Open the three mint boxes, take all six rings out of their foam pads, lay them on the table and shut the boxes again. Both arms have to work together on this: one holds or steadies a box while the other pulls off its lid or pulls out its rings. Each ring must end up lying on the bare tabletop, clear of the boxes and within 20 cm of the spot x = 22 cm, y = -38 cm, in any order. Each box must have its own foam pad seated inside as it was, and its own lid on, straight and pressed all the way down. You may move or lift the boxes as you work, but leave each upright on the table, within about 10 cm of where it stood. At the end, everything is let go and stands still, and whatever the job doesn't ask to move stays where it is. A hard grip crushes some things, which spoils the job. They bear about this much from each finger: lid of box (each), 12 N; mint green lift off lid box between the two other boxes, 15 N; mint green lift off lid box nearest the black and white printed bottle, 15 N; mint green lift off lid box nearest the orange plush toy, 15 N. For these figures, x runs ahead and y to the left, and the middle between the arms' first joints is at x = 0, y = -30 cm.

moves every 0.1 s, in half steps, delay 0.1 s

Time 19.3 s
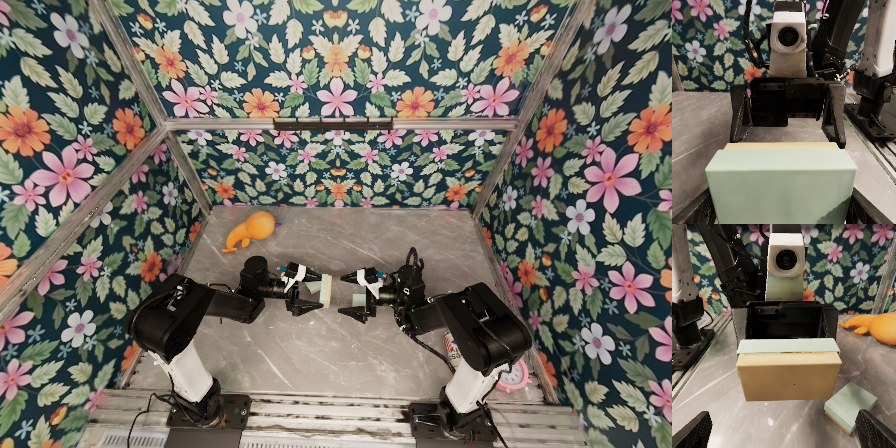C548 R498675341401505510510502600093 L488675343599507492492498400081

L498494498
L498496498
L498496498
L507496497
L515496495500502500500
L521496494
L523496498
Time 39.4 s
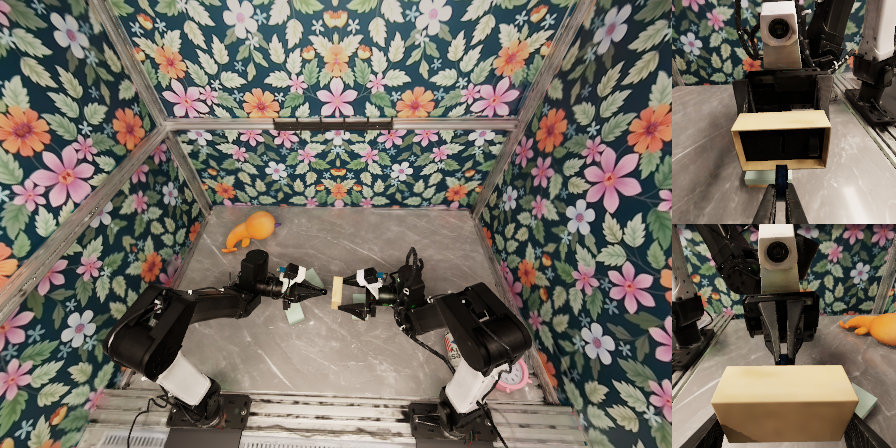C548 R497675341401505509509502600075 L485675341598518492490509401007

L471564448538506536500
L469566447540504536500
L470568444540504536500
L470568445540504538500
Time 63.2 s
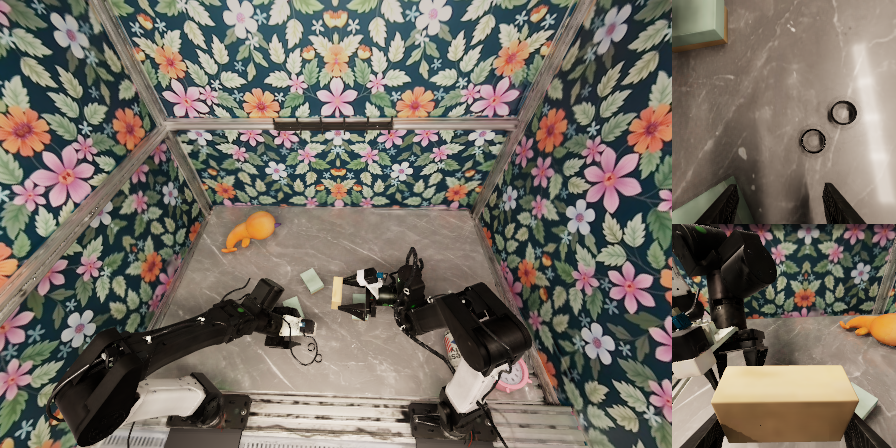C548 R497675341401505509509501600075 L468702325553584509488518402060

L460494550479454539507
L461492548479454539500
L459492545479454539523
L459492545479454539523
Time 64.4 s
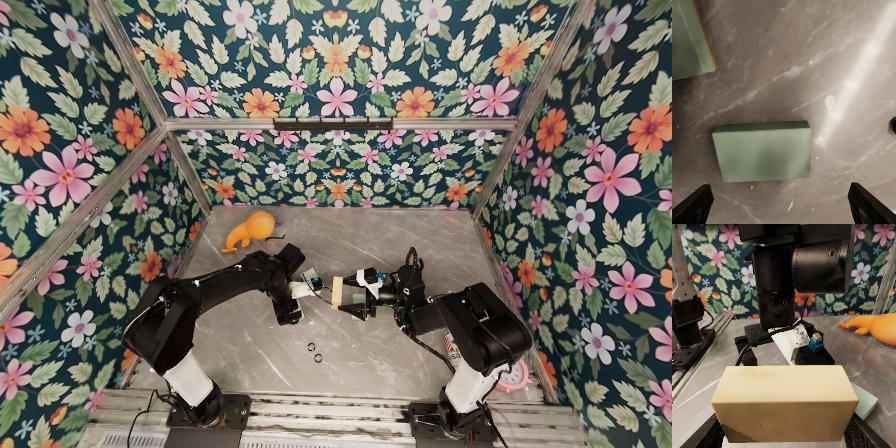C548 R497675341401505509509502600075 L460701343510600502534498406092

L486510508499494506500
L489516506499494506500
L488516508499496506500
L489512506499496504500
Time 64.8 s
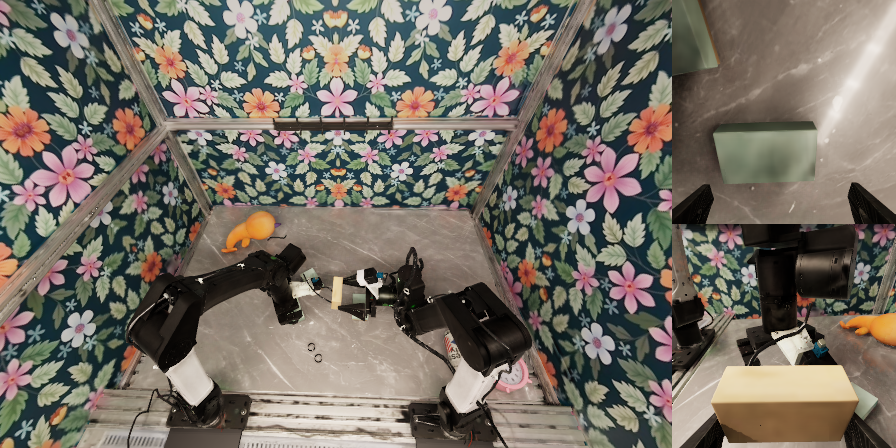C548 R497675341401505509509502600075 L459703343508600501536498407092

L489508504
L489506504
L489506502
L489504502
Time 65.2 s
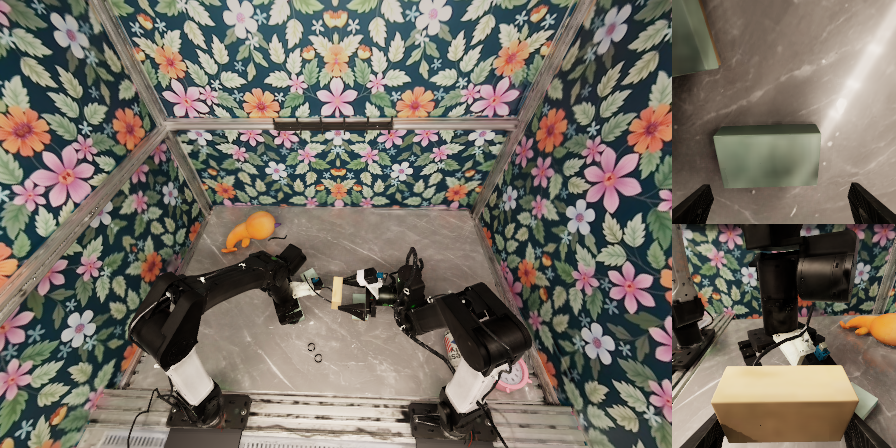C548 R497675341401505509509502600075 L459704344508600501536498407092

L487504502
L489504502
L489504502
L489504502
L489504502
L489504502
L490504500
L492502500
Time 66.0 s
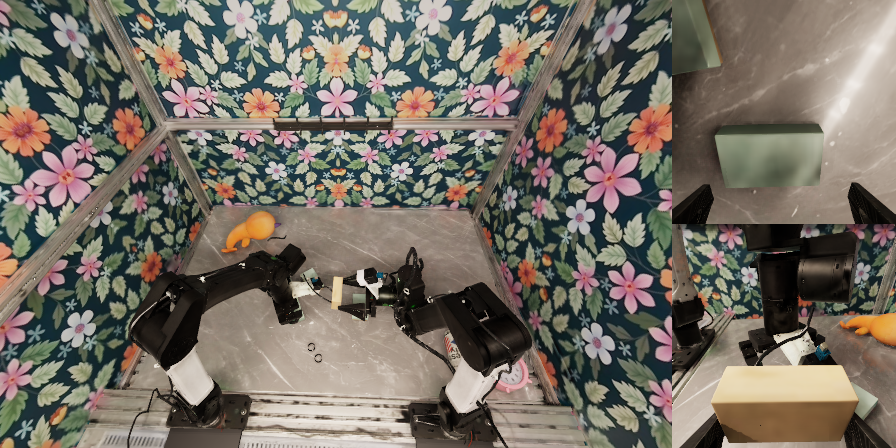C548 R497675341401505509509502600075 L458704344508600501537498407092

L494502499
L496502497
L496502497
L496502497
L496502497
L496502497
L496502497
L496500497
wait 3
L501504504
L504508511
L507512516500498502500
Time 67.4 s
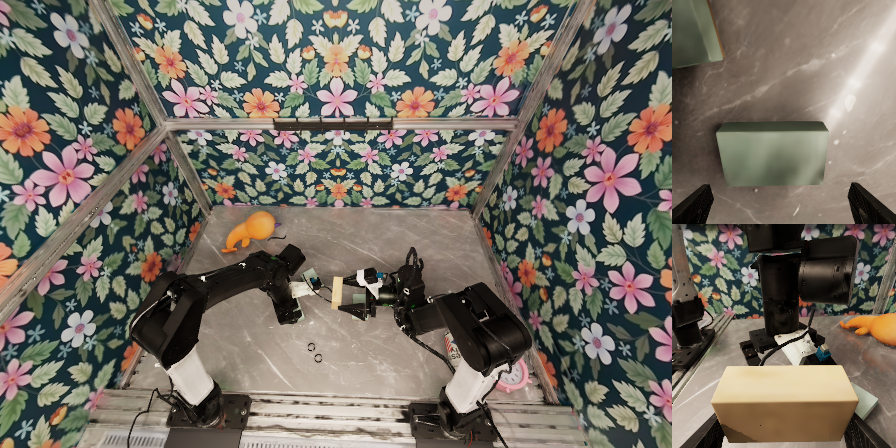C548 R497675341401505509509502600075 L458705344506600500538498407092

L510510522
L512508523507498497500
L514506523507500495500
L512508521507500495500
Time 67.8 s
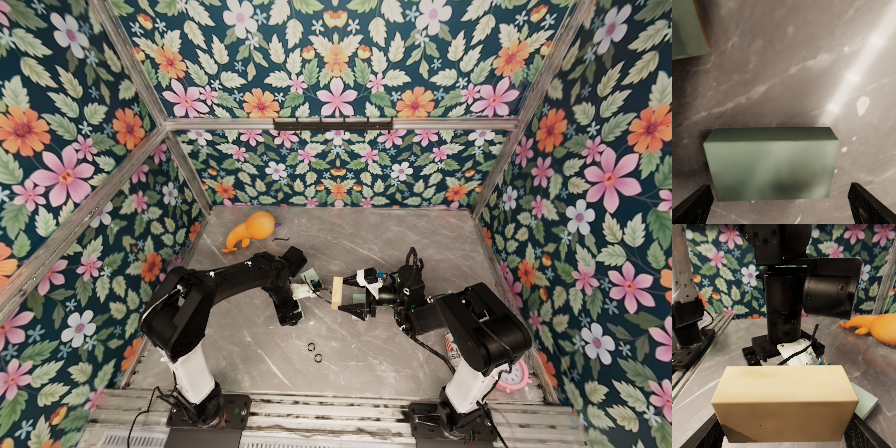C548 R497675341401505509509502600075 L457708344504600498538497408092

L511514516505500495500
L510512514505500497500
L509514508505500497500
L509514504
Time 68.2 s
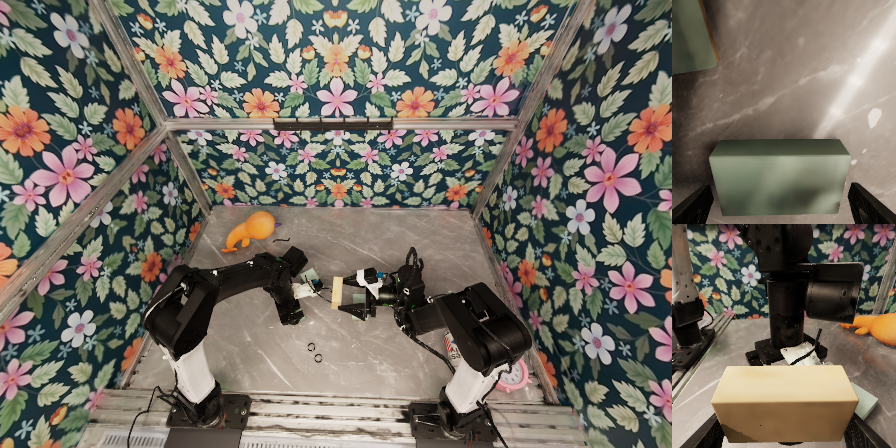C548 R497675341401505509509502600075 L458710346505600499539498408092

L507514503
L509508506
L511502508
L511500506
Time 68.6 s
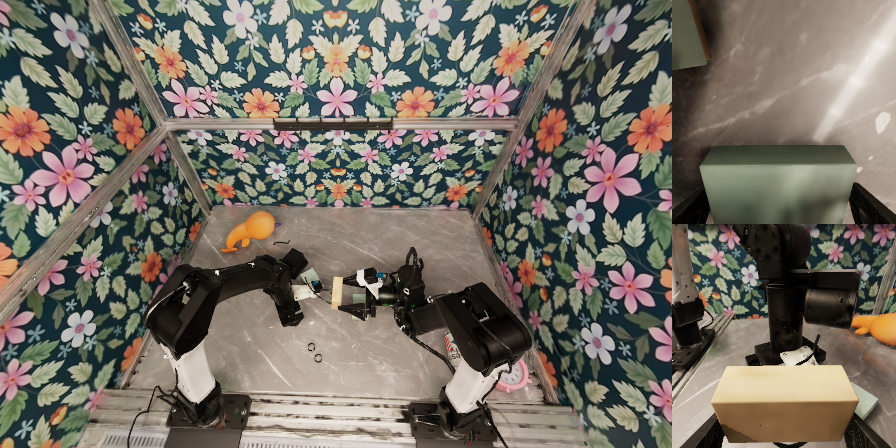C548 R497675341401505509509502600075 L458712345505600500539498408092

L509500506
L507500505
L507500505
L507500503
L507500503
L507500503
L507500505
L507500505
L507500505
L506500503
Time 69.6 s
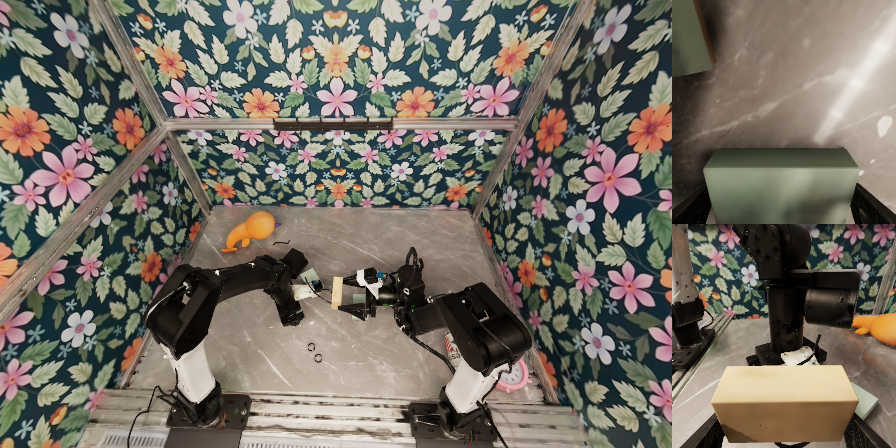C548 R497675341401505509509502600075 L458712346505600500539498408092

L506500503
L506500503
L506500503
L506500503
L506500503
L504500503
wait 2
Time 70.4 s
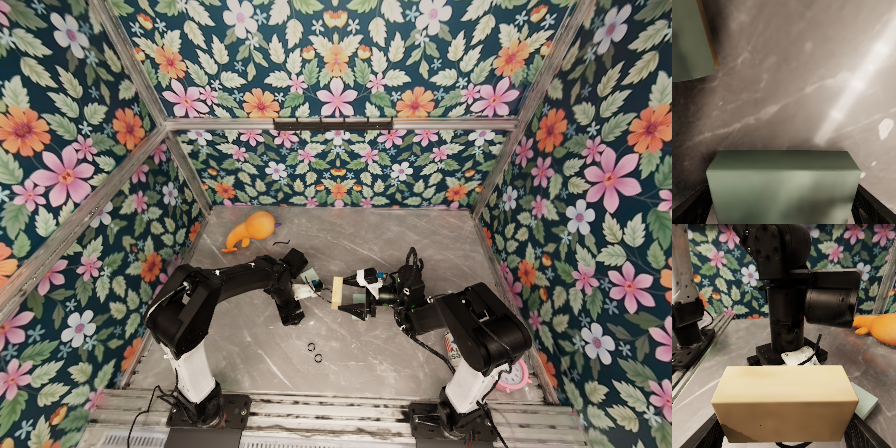C548 R497675341401505509509502600075 L458712346506600501540499408092

hold
hold
L502500500500502500487
L502500498500502500487
L502498500500502500492
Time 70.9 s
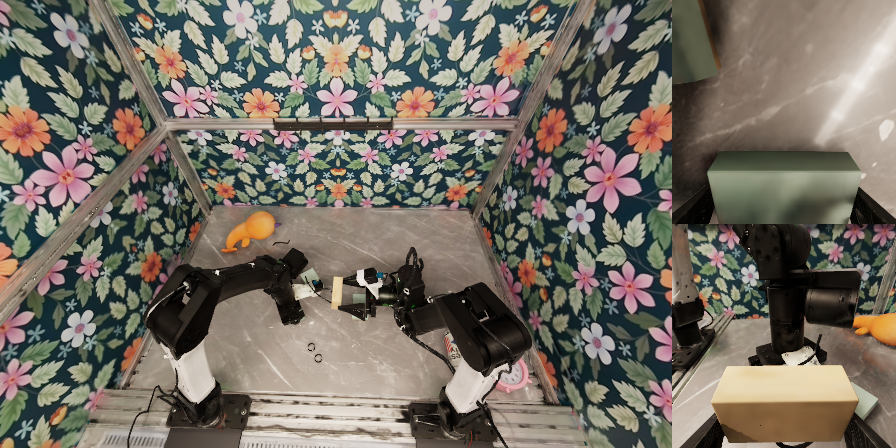C548 R497675341401505509509502600075 L458712346506600501539499408082

L502498500
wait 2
L502476500
L502452500
L504430499500502498500
L510414502
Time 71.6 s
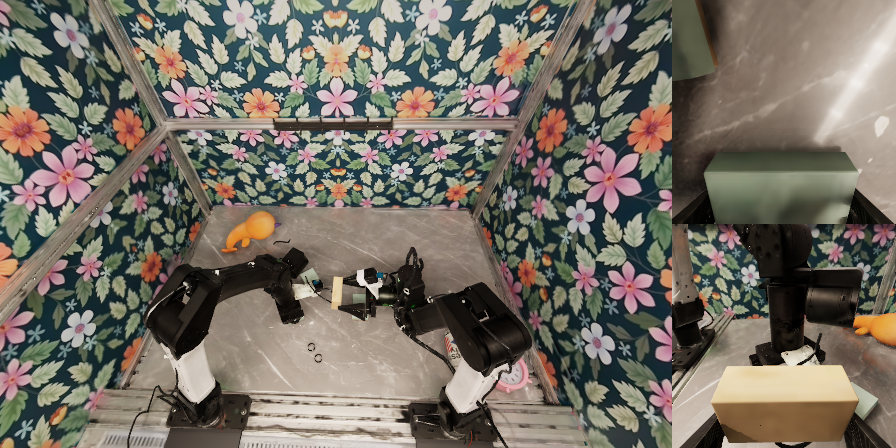C548 R497675341401505509509502600075 L459710346505600500539498408081

L513416498504506480500
L515426495504512466500
L520438492503516454500
L524446490502518447500
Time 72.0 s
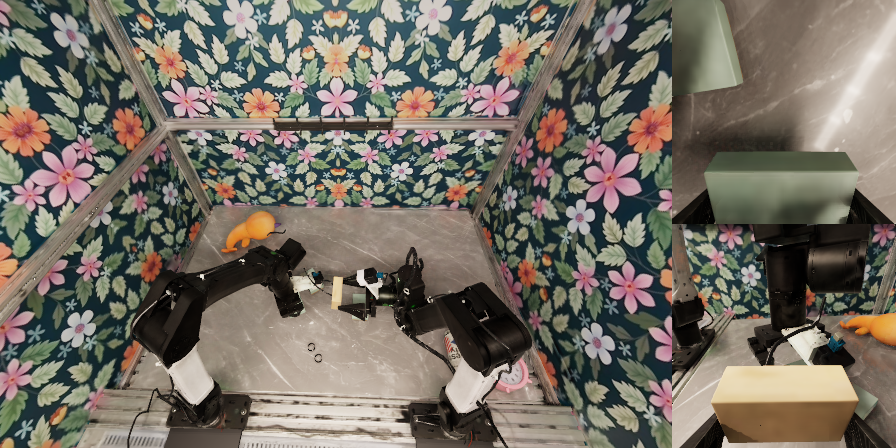C548 R497675341401505509509502600075 L460700347513599502537497407081

L534448492502522443500
L542446496505524440500
L545442496507524438500
L547438497510524437500
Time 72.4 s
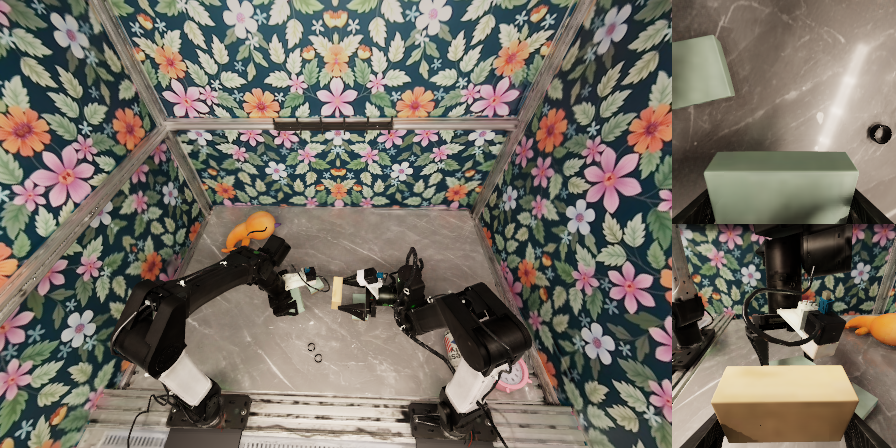C548 R497675341401505509509502600075 L462696346535594500530489405081

L547436497510524437500
L547432499512524435500
L547432499512524435500
L545430496512524433500
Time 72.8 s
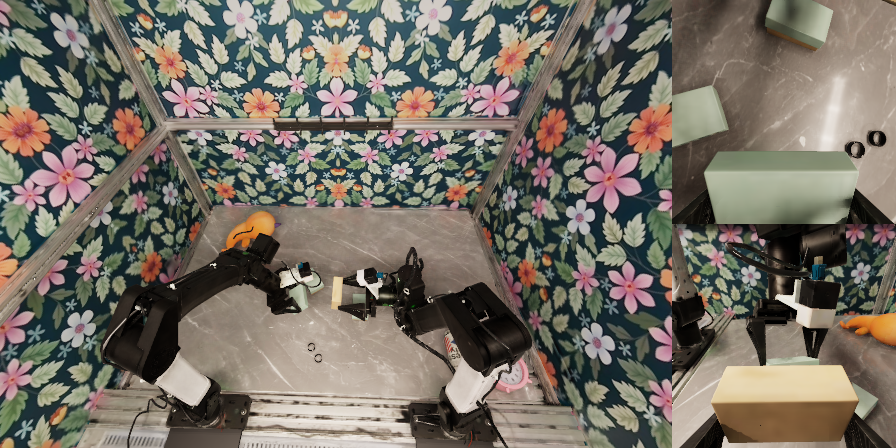C548 R497675341401505509509502600075 L467691345557582497519484403081

L543426496512524433500
L542424496514524434500
L541422498515524432500
L540422495515524432500
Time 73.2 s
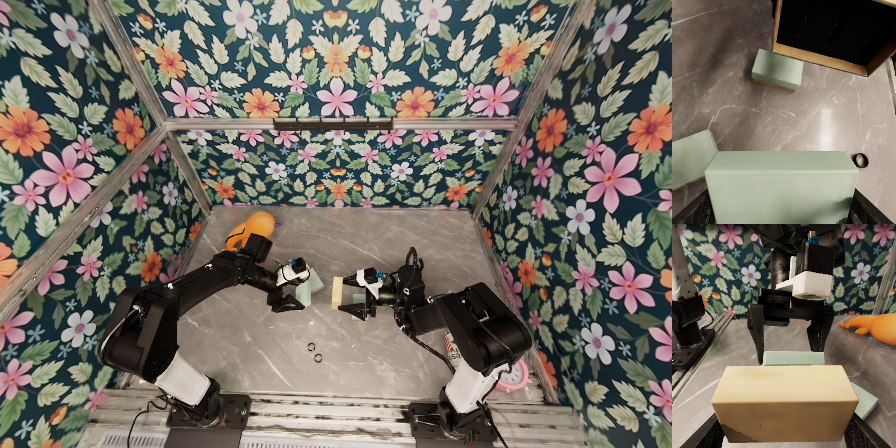C548 R497675341401505509509502600075 L472684345578562493505483402081

L538424495512524433500
L536426494512524433500
L536434494511524433500
L534438494511524433500
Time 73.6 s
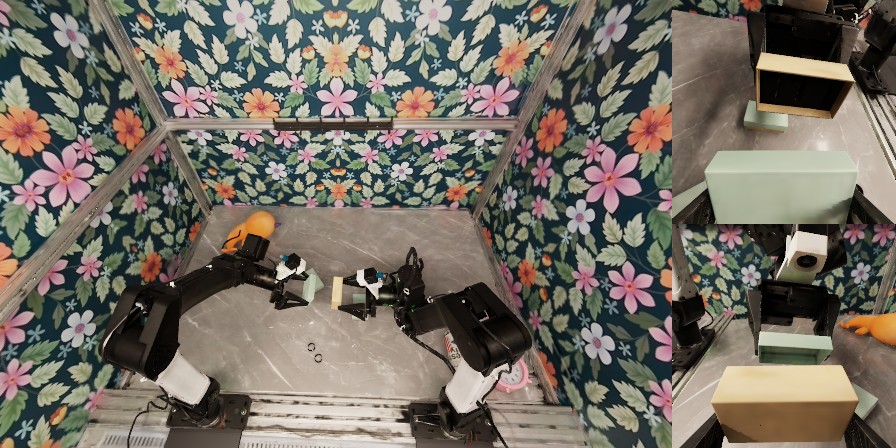C548 R497675341401505509509502600075 L477678345590542489494486401081

L533444496510518449500
L533446498509514463500
L529450499509510475500
L521460496506508481500
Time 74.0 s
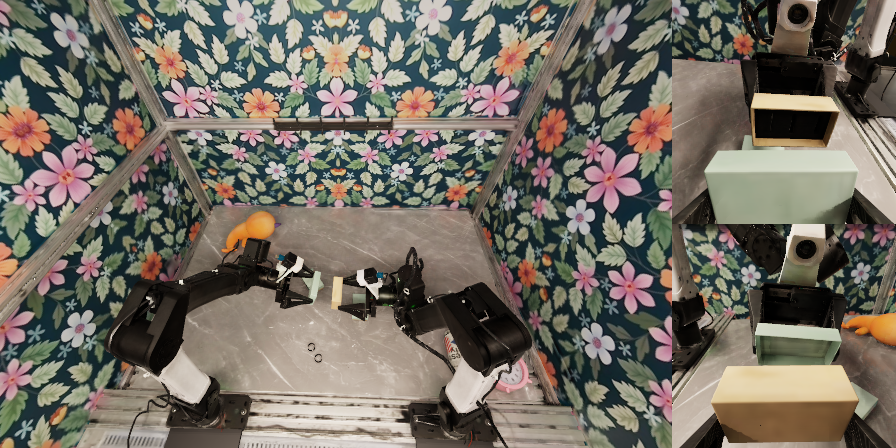C548 R497675341401505509509502600075 L482673345596523485486491401081

L517472495505506487500
L515476495504506489500
L520478493504506491500
L520482493503506493500
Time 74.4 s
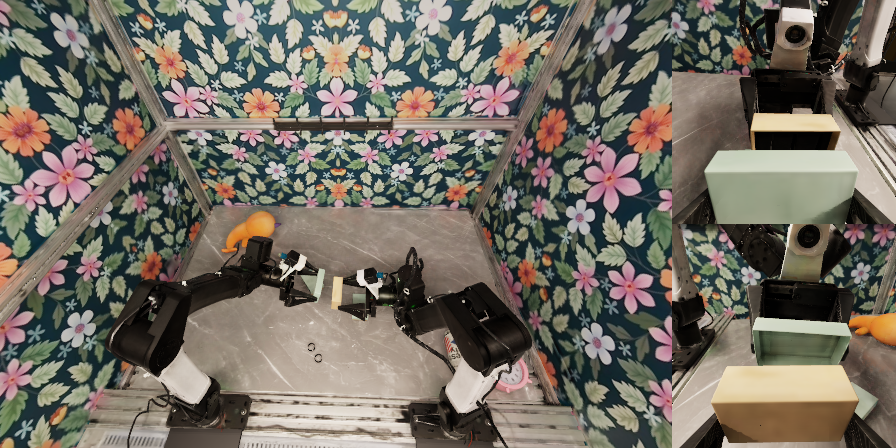C548 R497675341401505509509502600075 L485671345597520484485492401081

L517488495503504494500
L511490498503504494500
L504490499
L500492500
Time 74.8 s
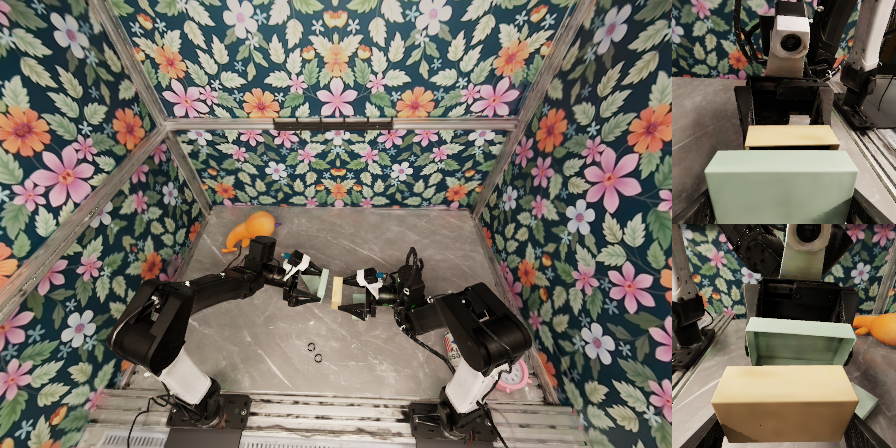C548 R497675341401505509509502600075 L487671345597519482484492402081

L500492498
L500492498
L500492498
L500492498
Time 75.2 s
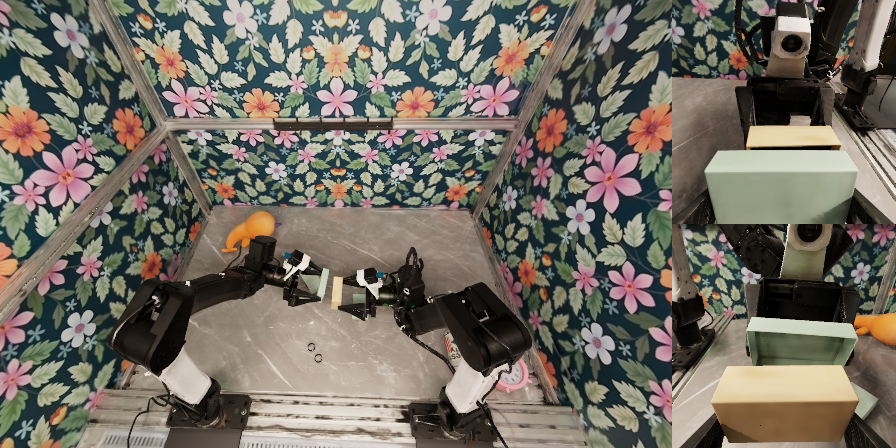C548 R497675341401505509509502600075 L487671345597518482484492402081

L500492498
L500494498
L498494498
L499496496
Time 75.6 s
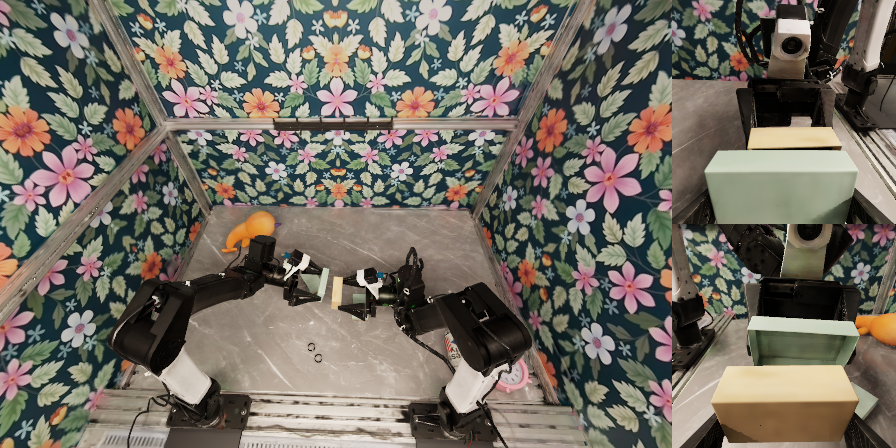C548 R497675341401505509509502600075 L487670345597518483484494402081

L499496496
L499496496
L499496496
L499496496
L499496496
L499494496
L499494496
L499494496
L499494496
L499496496
L498496498
L500496498
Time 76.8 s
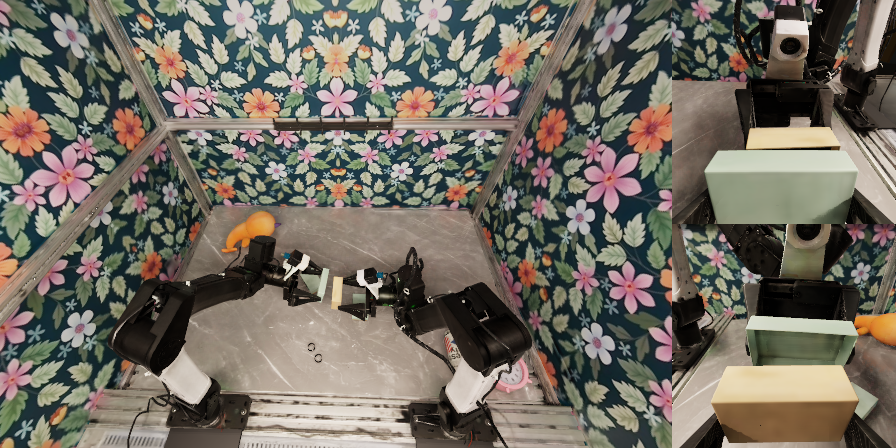C548 R497675341401505509509502600075 L487670345597518482483494402081

L500496500
hold
L504498499
L509502496
L513504494
L515506495502502500500
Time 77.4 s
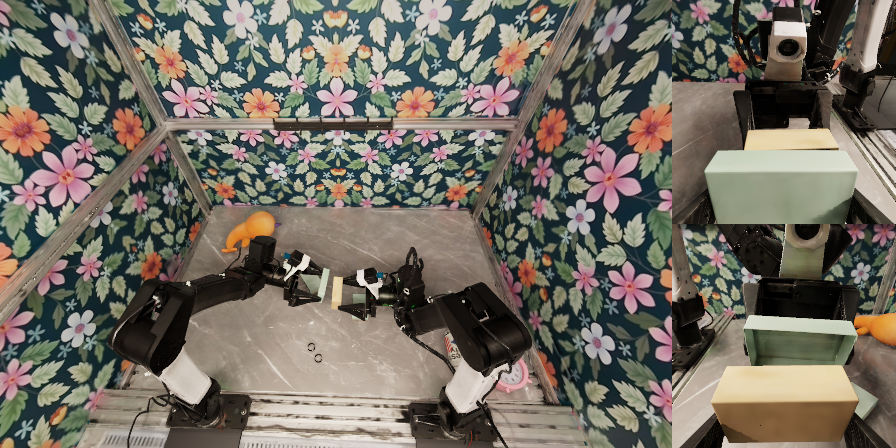C548 R497675341401505509509502600075 L488670344597517481482494402081

L516506501
L516510503504500503500
L515510505
L517510505506498503500
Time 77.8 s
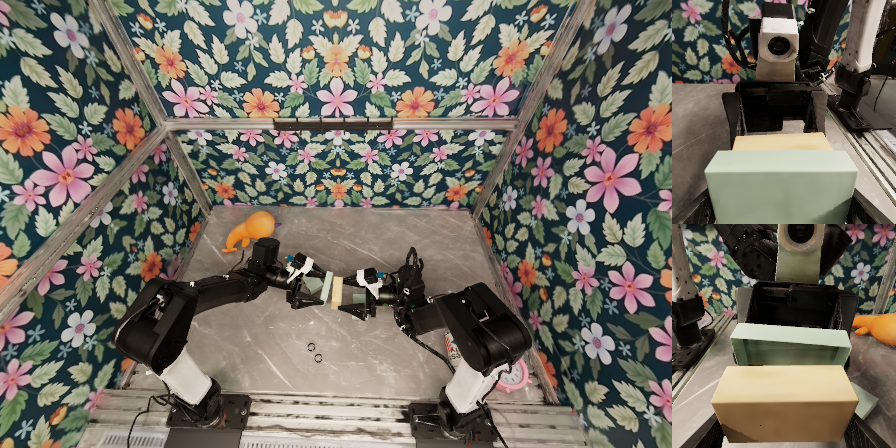C548 R497675341401505509509502600075 L490671342596517479479493402081

L513510507506498501500
L509510506506496501500
L505510505504494503500
L504512503504494503500
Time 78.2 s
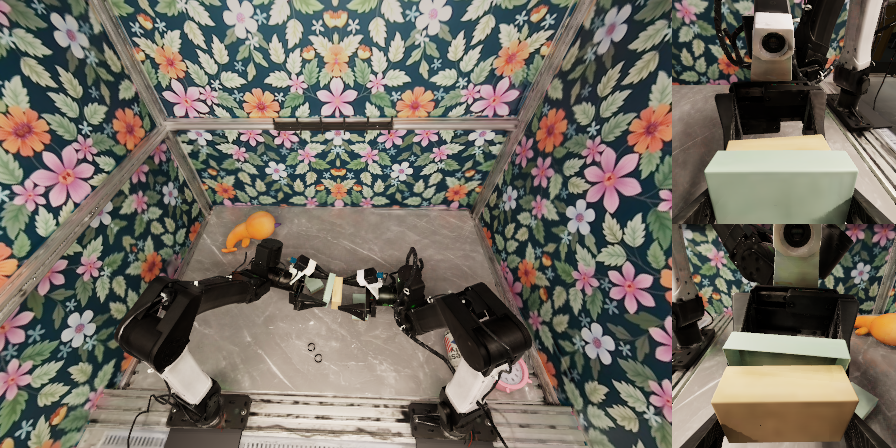C548 R497675341401505509509502600075 L491672341596517478479495402081

L504512503504496503500
L502512500
L502512498
L503514496
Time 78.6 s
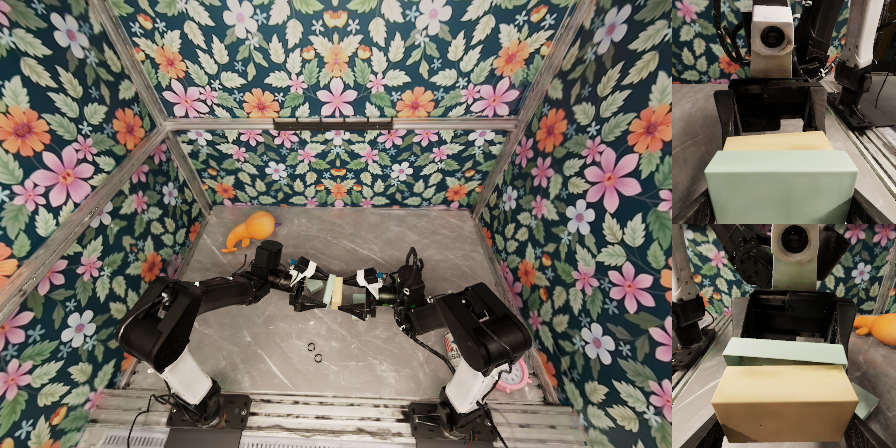C548 R497675341401505509509502600075 L491673341596517479479496402081

L502512498
L502508498
L502508498
L504508499
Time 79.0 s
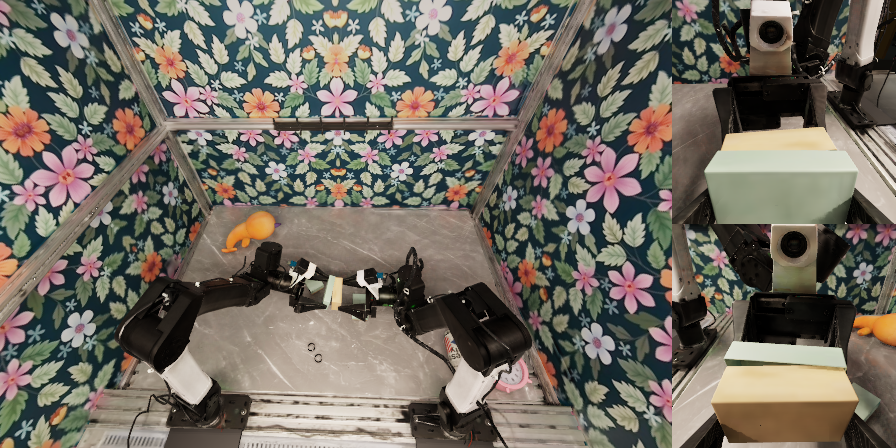C548 R497675340400505508508502600075 L491674341596517479480496402081

L502506498
L502506498
L502506498
L502506498
L502506498
L502506498
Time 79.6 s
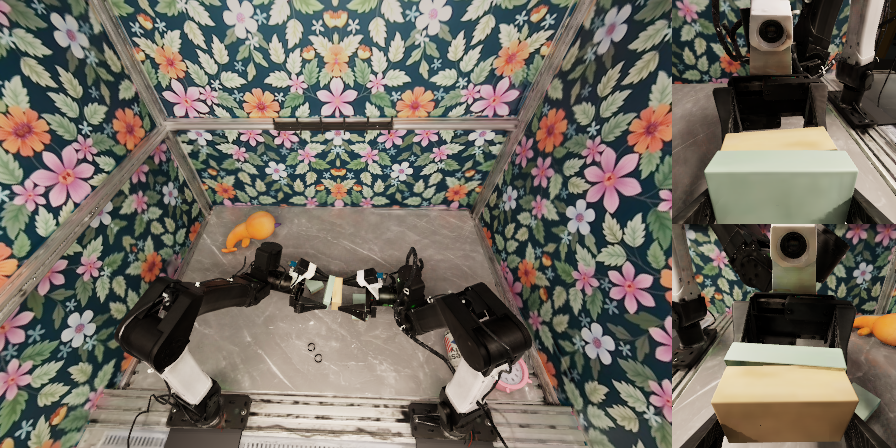C548 R497675340400505508508502600075 L491674341596517480480497402081

L502504498
L502504498
L502504498
L500504498
L500504498
L500504498
L502504498
L500504498
L500504498
L500504498
L500504498
L500504498
hold
L500504498
hold
L504504499497496495500
L506502499498492489500
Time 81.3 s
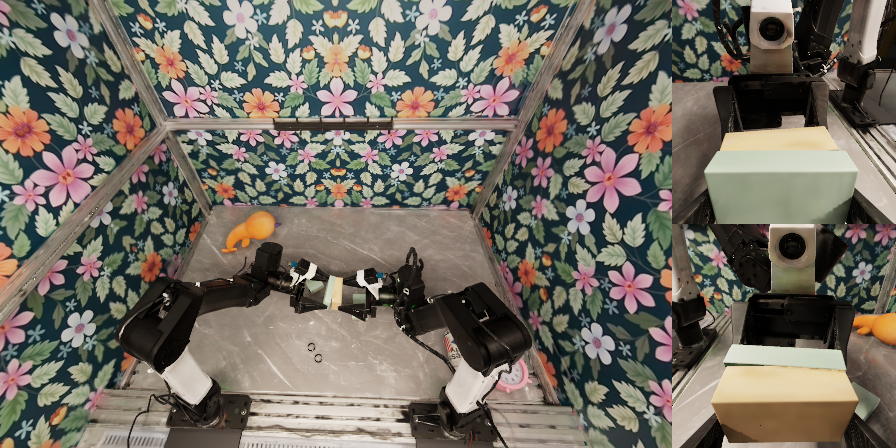C548 R497675340401505509509502600075 L492674341597518481481497402081

L508502500499490486500
R500496502 L512498502499490482500
R499494504 L513494505500490480500
R499494504 L513492505500488480500
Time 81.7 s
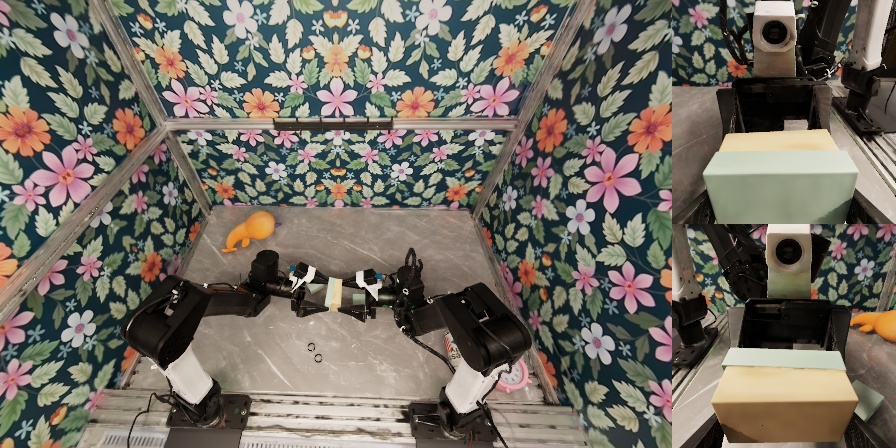C548 R497676340401506508508503600075 L492675340598512485485496401081

R500492502 L513490505501490482500
R500492502 L511486506501492486500
R498492502 L513484507502496490500
R498492500506498501500 L513482508501498492500
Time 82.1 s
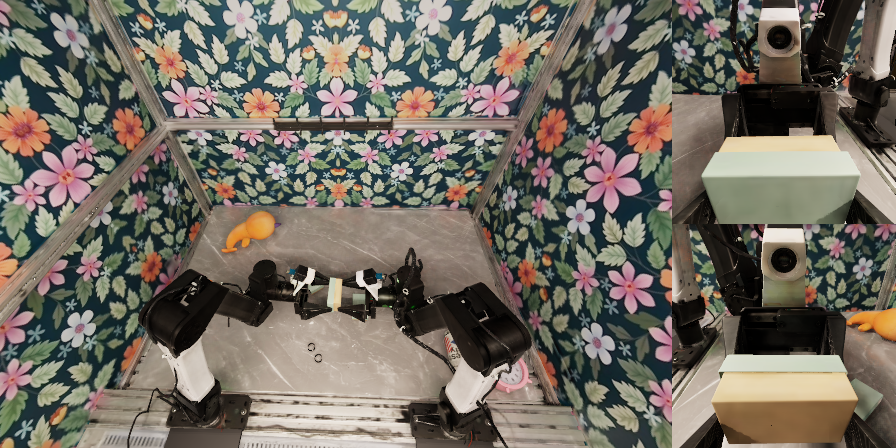C548 R497676340401506509509503600075 L494676340599505490490496401081

R498492500 L513484507503498494500
R500494500 L517486505503500494500
R500494500 L520486504503500494500
R498494500 L524486502503502494500
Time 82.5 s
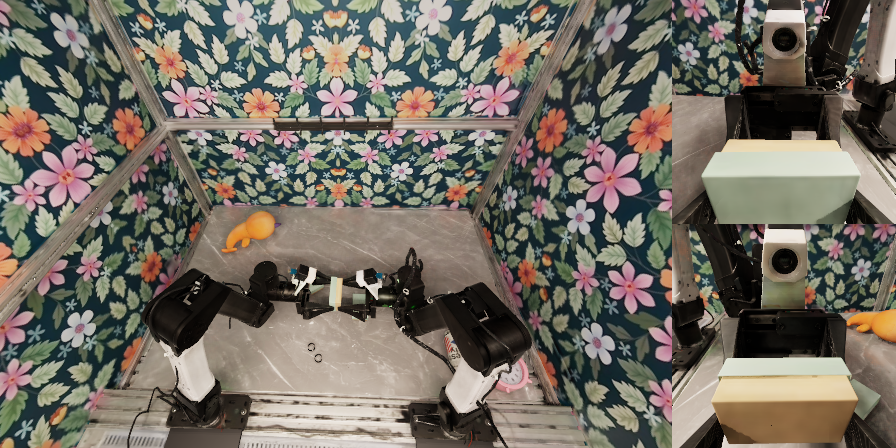C548 R497676341401506510510503599075 L495676341600504492492497400081

R498494498 L526486501
R498494498 L526488501
R498494500 L523488498
R494494497 L521486498503504496500
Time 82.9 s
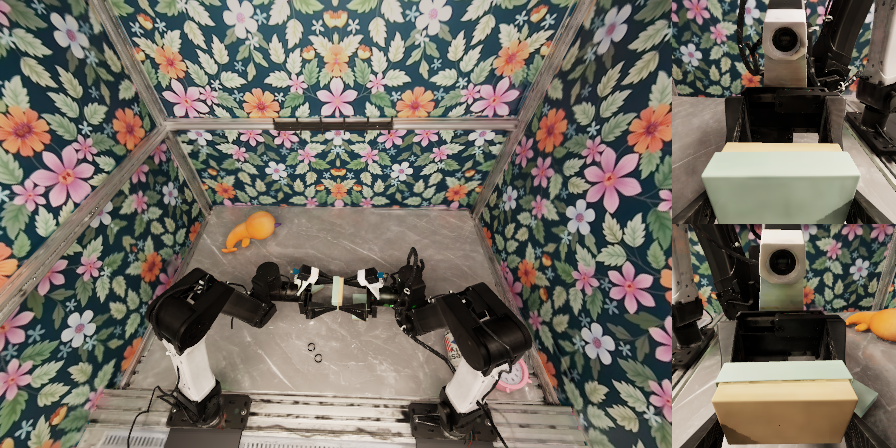C548 R498676341401506510510504599075 L497676341600503493493496400081

R493494497 L519486497503504496500
R493494497 L519486497503506496500
R493494497 L517486497503506496500
R493494497 L517486497503506496500
R493492497 L517486497503506496500
R493494497 L517486497503506496500
R493494497 L511490498502504498500
R493494497504496501500 L504494499
R493494497 L500496500500502498500
R493494497504496501500 L494500501500500500500
R493494497504496501518 L494500499
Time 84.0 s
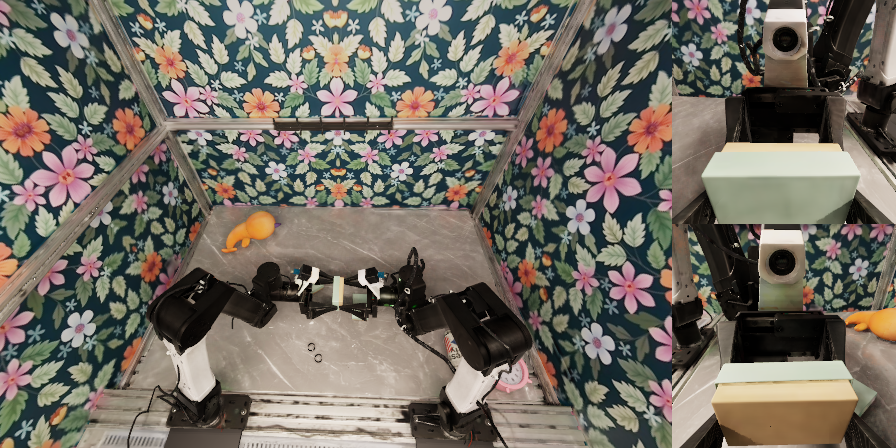C548 R498676341401506510510504599075 L497676341600503493493496400081

R493492497504496501518 L494500499
R495494495504496501511 L495494503
R497498493 L499486508505500497500
R499500494 L499484508507500497500
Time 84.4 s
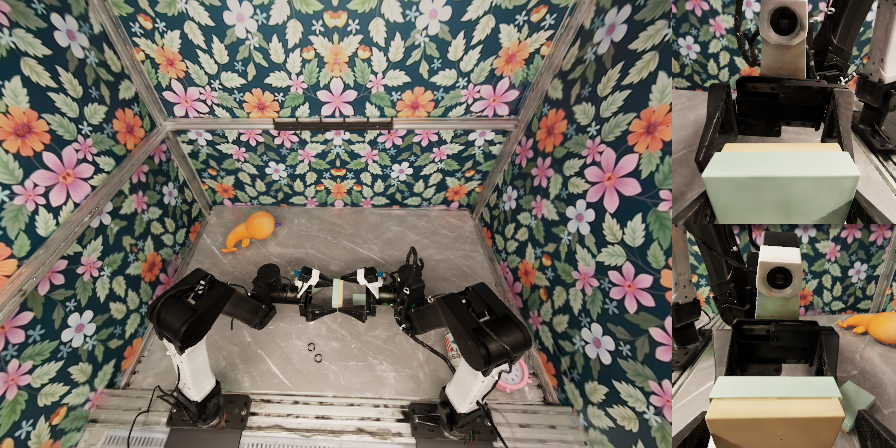C548 R498675342401506510511502599092 L497678340600505493493493400081

R499500494 L499484508507500495500
R505488493 L499484508507500495500
R512478492 L499482508507500495500
R518468491 L482482509507500495500
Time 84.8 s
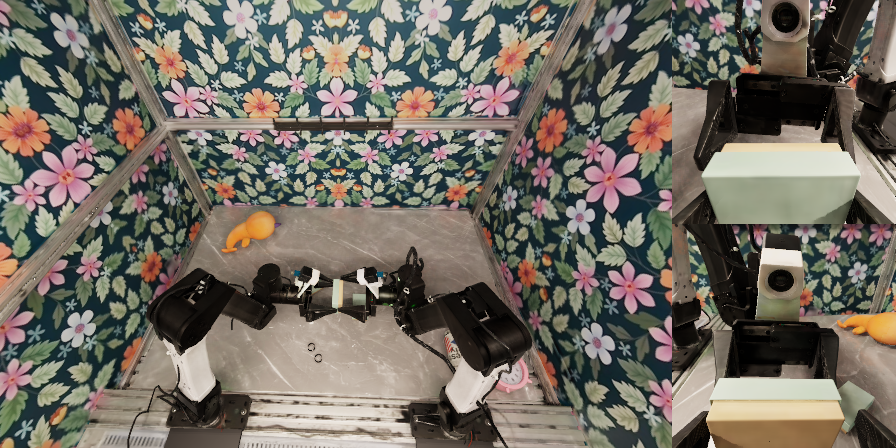C548 R498675342401505510511501599092 L497678340600505493493492401081

R520466490 L468484510507500495500
R539476489496494499500 L466490508505496507500
R555488488492494499500 L468488508503492517500
R568510496490506498500 L479488504503488527500
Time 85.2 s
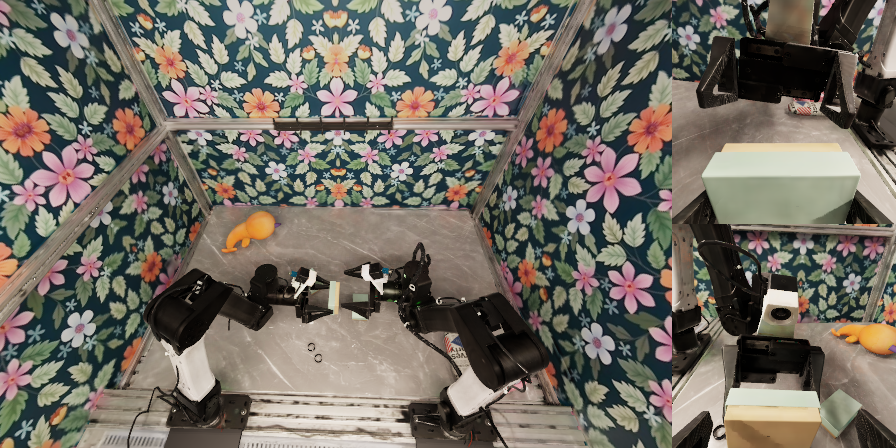C548 R501668342401504512512497599092 L494679340599508493494490401081

R573530501488516498500 L482502507497484536500
R572552505486526497500 L488522510492480545500
R571556513489532496500 L489530514489478549500
R547538509494524497500 L492528513490478551500
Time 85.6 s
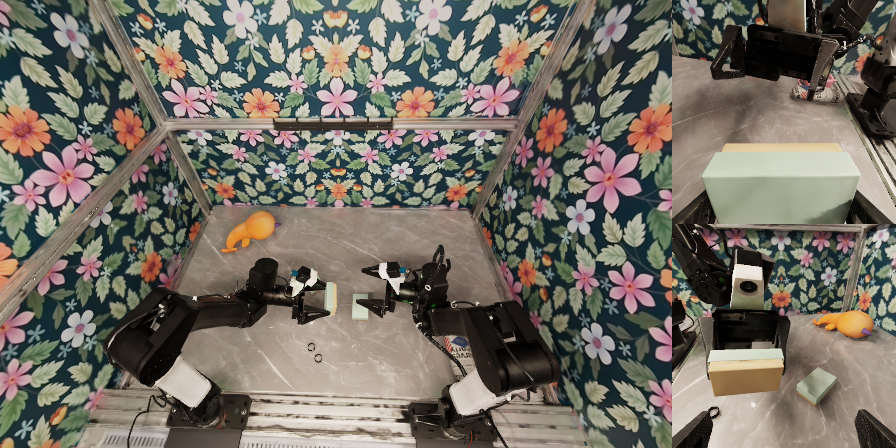C548 R513671345403505524524501597092 L491679338597524498501486401081

R524524502496512499500 L488526512490478551500
R507516495 L488522512492478551500
R504516491494498499500 L485518514492476551500
R504518489492498500500 L485514514493476550500
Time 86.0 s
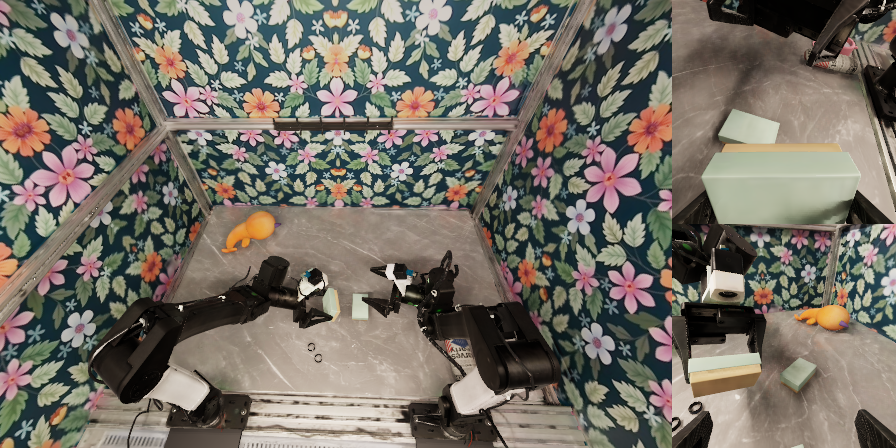C548 R517673347406506533533499594092 L491685336587549501513480403081

R502518488490498500500 L485508515495476548500
R502518488490498500500 L483506517495476548500
R503520486490496500500 L485504517493474548500
R503520486490496500500 L485506517491474547500
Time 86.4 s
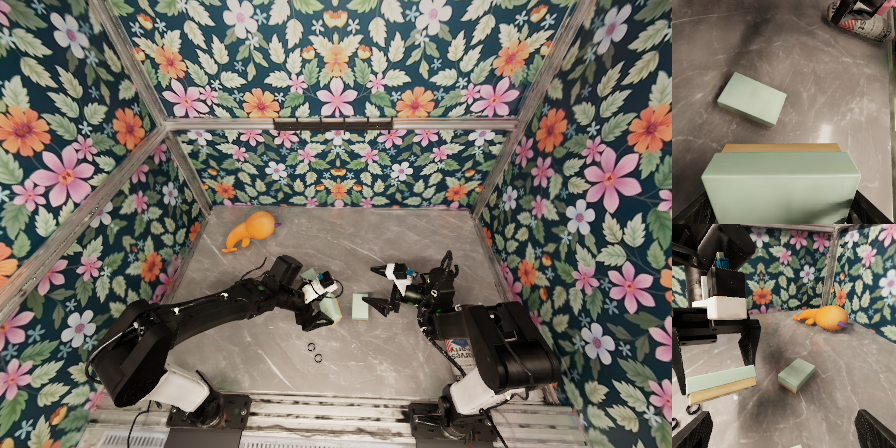C548 R517673348406505534533498594092 L490688335570571505526480406081

R503518486490496500500 L483514515489472549500
R503518486490496500500 L479518512488472551500
R503520486490496500500 L479516512488472551500
R503520486490496500500 L481512513489472549500
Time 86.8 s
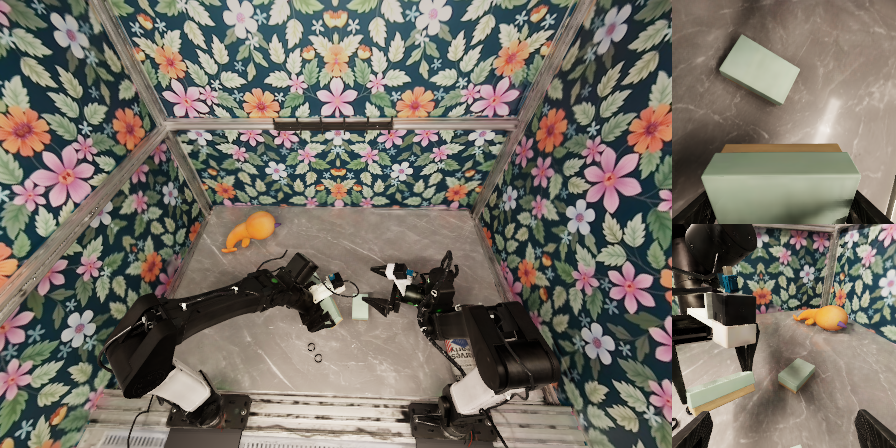C548 R517673348406505534533498594092 L489691334552585504537482409081

R503520486490496500500 L481512513491472549500
R503518486490496500500 L479512512491472549500
R503518486490496500500 L478512510491472549500
R502518488490496500500 L478510510491472549500
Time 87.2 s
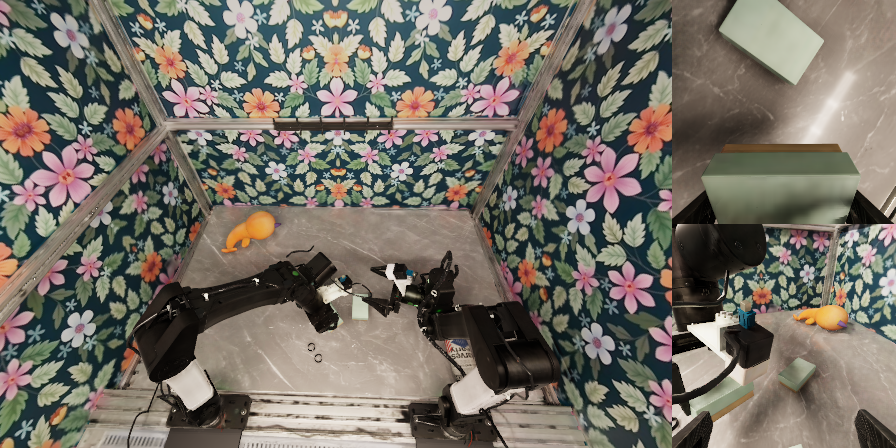C548 R517673348406506533533499594092 L488695333530596502549487414081

R502516488492498500500 L476510508491472549500
R502516488492498500500 L476512508492474545500
R502516488492498500500 L477516506492474543500
R504514491492498500500 L477528506494480529500
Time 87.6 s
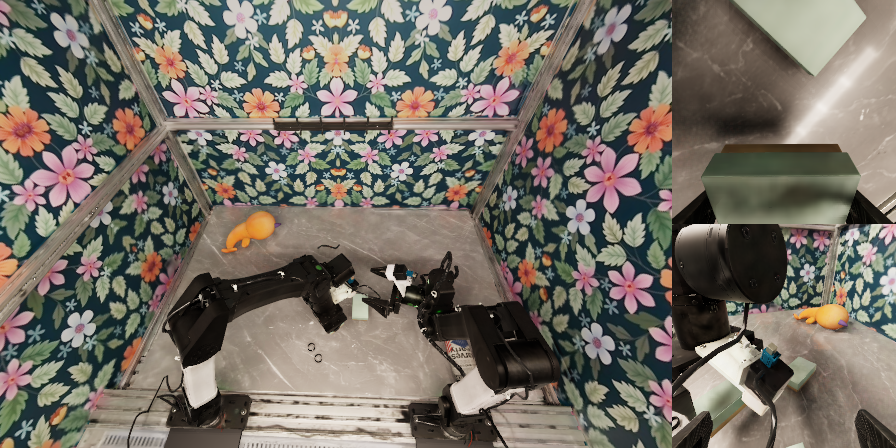C548 R517673347406506533533499594092 L488699332505600497560495420081

R503514493492498500500 L480534507499486518500
R503514493492498500500 L484524509502490511500
R501514492492498500500 L490526510503492505500
R503512493492498500500 L497528516506494503500
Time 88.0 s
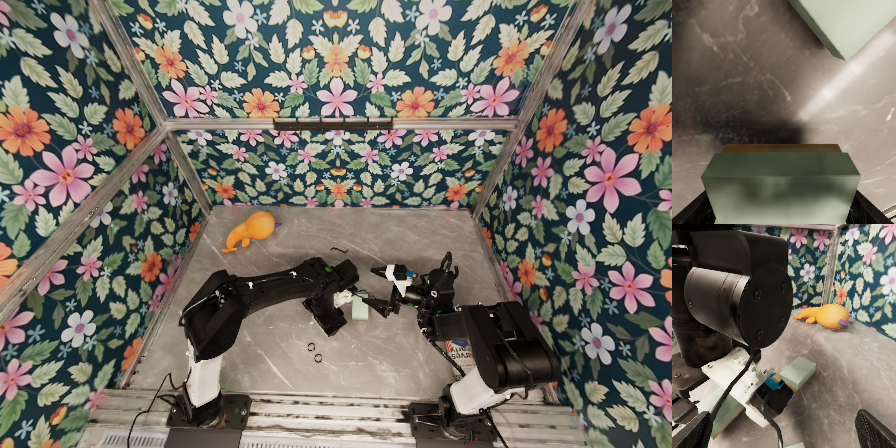C548 R517674347406506533533499594092 L486703331498600495563497422081

R502512490492498500500 L499530516504494501500
R502512490492498500500 L501528516506494501500
R503512493492498500500 L503518519506494499500
R502512490492496500500 L501514518506494499500
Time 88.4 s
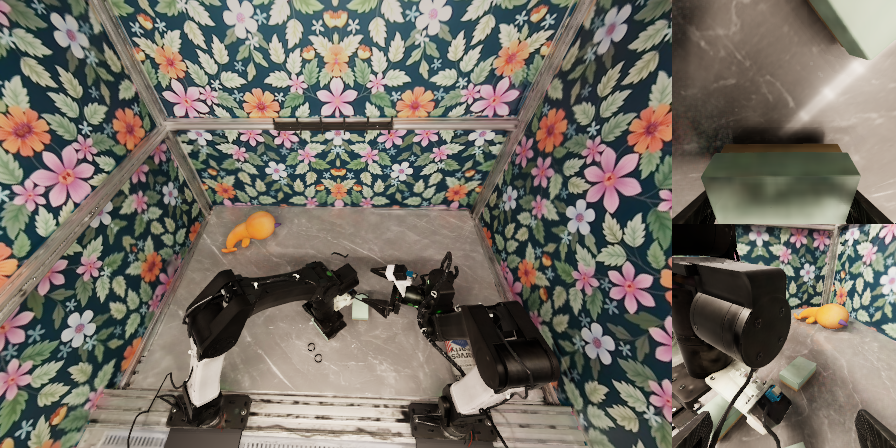C548 R517674347406506533533499594092 L485707331497600495563498423081

R502512490492498500500 L503514519504494499500
R502512490492498500500 L501514516504494501500
R504512491492498500500 L499516516504494501500
R504512491492498500500 L499518516504494501500
